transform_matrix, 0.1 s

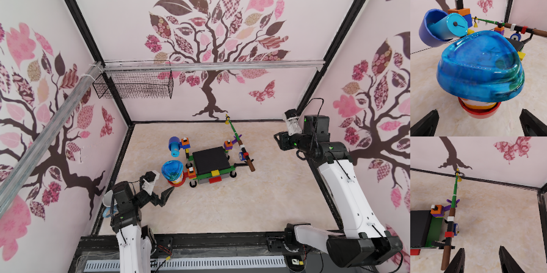R 340 -269 325, 77 17 -61, 22 -97 0, 43. L 219 240 167, 73 -61 -31, -64 -77 1, 94. Camera -125 60 888, 64 -1 -77, -3 -100 -1
right matrix: 0.597 0.222 0.771 0.340 0.140 -0.975 0.173 -0.269 0.790 0.004 -0.613 0.325; gripper: 0.043
left matrix: 0.241 -0.642 0.728 0.219 -0.193 -0.767 -0.612 0.240 0.951 0.007 -0.309 0.167; gripper: 0.094

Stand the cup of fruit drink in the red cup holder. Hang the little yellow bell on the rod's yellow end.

right matrix: 0.592 0.249 0.766 0.324 0.156 -0.968 0.194 -0.272 0.791 0.005 -0.612 0.334; gripper: 0.044
left matrix: 0.315 -0.601 0.735 0.211 -0.215 -0.799 -0.561 0.244 0.924 0.019 -0.381 0.163
